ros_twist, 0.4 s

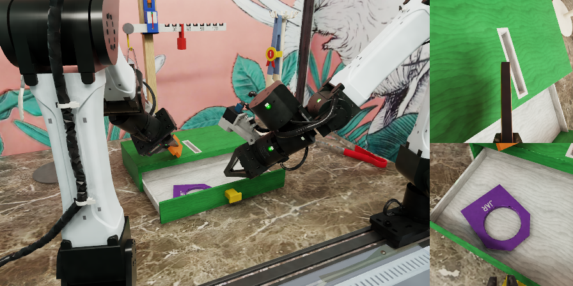R 214 17 96, 62 47 -63, 53 -84 -11, 7. L 366 100 114, 44 -64 -63, -23 -75 61, 8. Camera -320 291 410, 84 -37 -38, -40 -91 0

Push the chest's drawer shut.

right_twist: {linear: {x: -0.074, y: 0.001, z: -0.041}, angular: {x: -0.21, y: 0.25, z: -0.57}}
right_gripper: {position: 0.007}
left_twist: {linear: {x: 0.052, y: 0.070, z: 0.019}, angular: {x: 0.53, y: -0.06, z: 0.50}}
left_gripper: {position: 0.000}
